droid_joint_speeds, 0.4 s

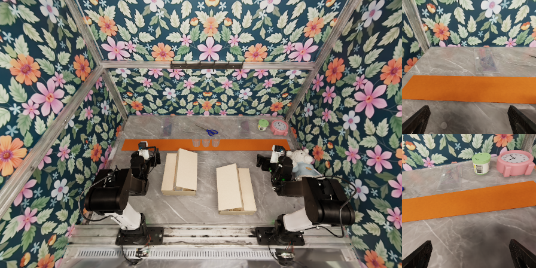R joints -4 86 17 44 -4 7, 365 -322 78, 90 1 -43, -5 -99 -14, 93. L joints 2 93 17 62 -1 1, 386 325 107, 97 5 -25, 5 -100 -3, 93. Camera -125 41 883, 63 0 -78, 0 -100 0

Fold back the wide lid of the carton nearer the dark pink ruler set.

[0.05, -0.96, 0.29, -1.71, -0.37, 0.46, 0.48, -0.03, -0.80, 0.31, -1.73, 0.39, -0.53, 0.48]
